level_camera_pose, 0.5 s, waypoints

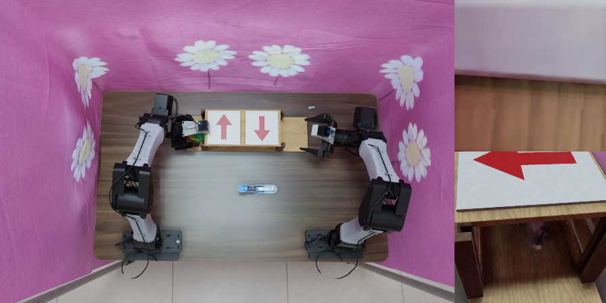R 260 1203 266, -88 42 20, 18 -8 98, 94. L -111 1276 279, 57 82 2, 6 -1 -100, 66. Camera 1314, 0 99 17, 100 0 0
R565801316412542520518492598094 L472819320557582502506499400066

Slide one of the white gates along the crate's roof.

R555798309432563538517464592094 L462818320571570504506500400066
